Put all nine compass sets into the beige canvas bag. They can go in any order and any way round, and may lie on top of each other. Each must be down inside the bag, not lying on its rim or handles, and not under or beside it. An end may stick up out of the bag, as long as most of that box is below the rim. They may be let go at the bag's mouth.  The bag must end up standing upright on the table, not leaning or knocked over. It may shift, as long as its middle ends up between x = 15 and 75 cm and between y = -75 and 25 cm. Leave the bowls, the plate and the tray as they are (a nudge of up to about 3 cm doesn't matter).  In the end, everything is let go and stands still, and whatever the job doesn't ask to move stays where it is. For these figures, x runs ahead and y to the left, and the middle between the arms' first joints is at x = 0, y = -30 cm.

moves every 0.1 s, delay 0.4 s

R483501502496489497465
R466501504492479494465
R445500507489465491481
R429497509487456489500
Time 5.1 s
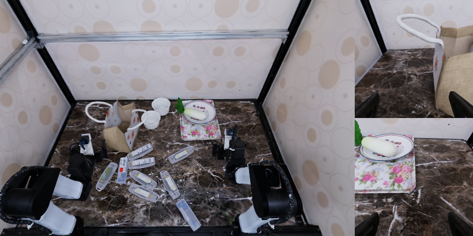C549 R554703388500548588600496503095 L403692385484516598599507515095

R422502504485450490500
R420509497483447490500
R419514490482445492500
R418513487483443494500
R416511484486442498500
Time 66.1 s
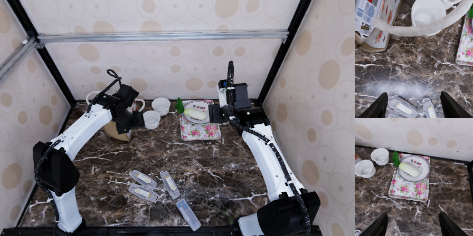C549 R539645389488566574598497518071 L458678387513595527594480526071

L540546429475486510500
L536541433479486511500
L531535439482487511500
L521524452487488509500
L514516463490489507500
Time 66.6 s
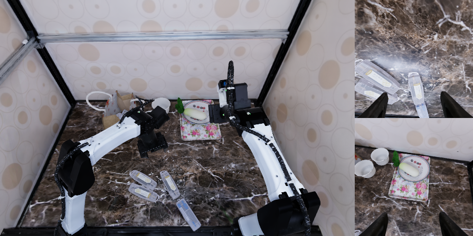C549 R539645389488566574598497518071 L480696363507600499592493539071

L503507476492492506500
L497502485494494505500
L493501489495496504500
L490501489495497505500
L490501489495498505500
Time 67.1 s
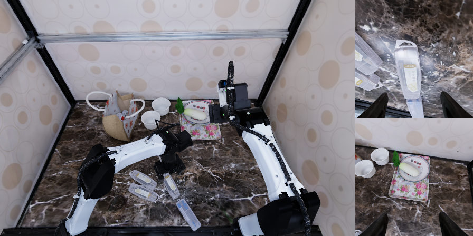C549 R539645389488566574598497518071 L493707347501599487588505547071

L490501489495498504500
L490501490495499504500
L492501492496499503500
L494501494497500503500
L496501496
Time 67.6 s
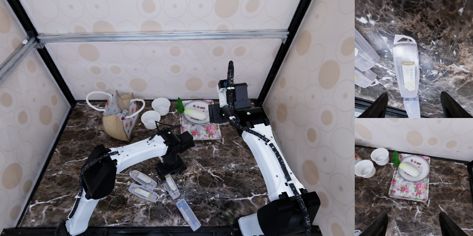C549 R539645389488566574598497518071 L492707347500599486587507550072

L497502498
L499502500
hold
hold
hold
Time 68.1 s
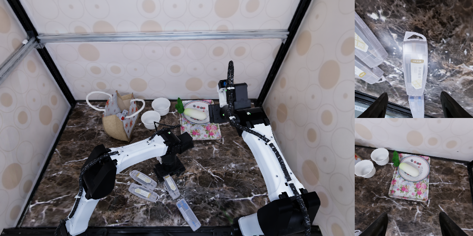C549 R539645389488566574598497518071 L491707345497599483586511550072

L502513497500500499500
L505523493499501498500
L506528493
L511526497501501495500
L513519501503501495500
L512515503503500495500
L511509504503500496491
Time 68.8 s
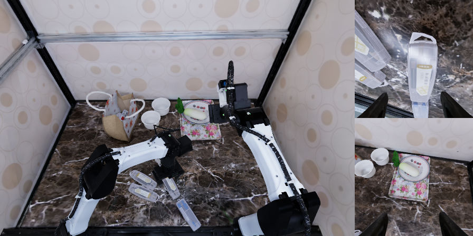C549 R539645389488566574598497518071 L489713342495598480586515549072

L509506503502500496491
L508503502502500497494
L507502501502500498500
L506501501
L506500501
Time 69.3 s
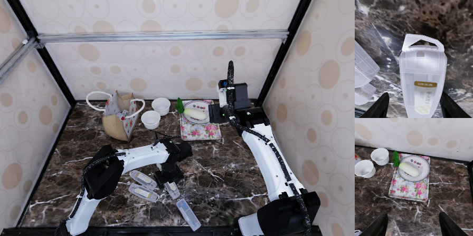C549 R539645389488566574598497518071 L490719342497598481586512549064

L506500501
L505500501
L505500501
L504500502
L502500502
hold
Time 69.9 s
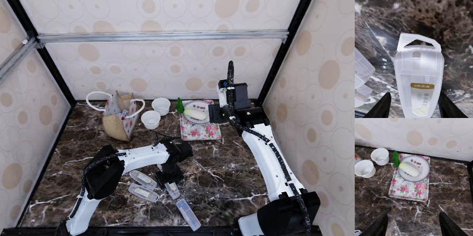C549 R539645389488566574598497518071 L491719342498598481586511549063

hold
hold
L500499500500500499460
L500498500500500499460
L500498500500500499471
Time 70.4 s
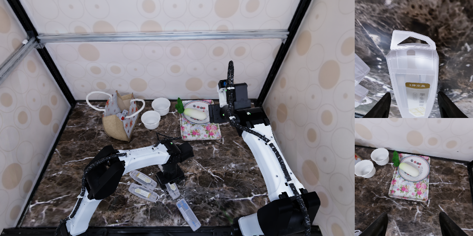C549 R539645389488566574598497518071 L492719342499598482586510549063

L499498500500500500474
L497481504500501500474
L495464507501501499474
L484444522503504497490
L474431535505506495490
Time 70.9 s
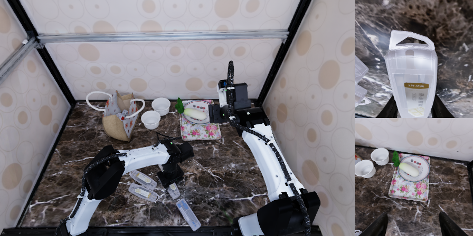C549 R539645389488566574598497518071 L492719342499598482587510549042

L459424550508508493490
L451424556511510492490
L446430555514513493490
L446436554516516494490
L447439554520517495490
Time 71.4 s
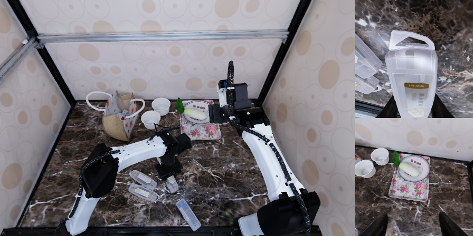C549 R539645389488566574598497518071 L488705351503599484588505548042

L448439557523518495490
L447439559526518496490
L448439562528518497490
L448443565530518499490
L449446568531518501490
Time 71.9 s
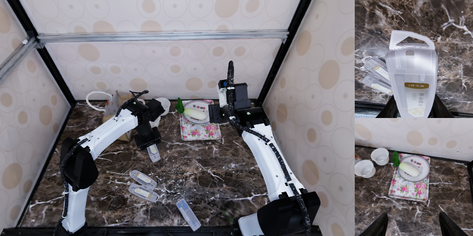C549 R539645389488566574598497518071 L468685375512599500592489538042

L451453572532519504490
L453461579533519507490
L458476582532519510490
L461483584531519512490
L468490579530518512490
